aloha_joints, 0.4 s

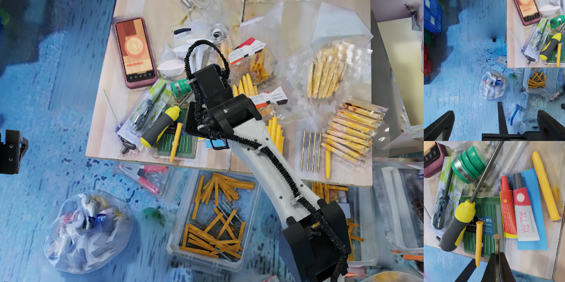R joints 37 136 124 -56 -6 38, 430 37 80, 23 31 -92, 3 -95 -32, 4. L joints 13 78 98 -85 5 11, 274 357 296, 45 1 -89, 2 -100 0, 94. Camera 106 -33 975, 31 4 -95, 13 -99 0
[0.229, 1.359, 1.714, -1.475, 0.092, 0.184, 1.00, 0.649, 2.374, 2.158, -0.973, -0.112, 0.669, 0.04]

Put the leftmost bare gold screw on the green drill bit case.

[0.229, 1.359, 1.714, -1.475, 0.092, 0.184, 1.00, 0.671, 2.495, 2.270, -1.007, -0.161, 0.707, 0.00]
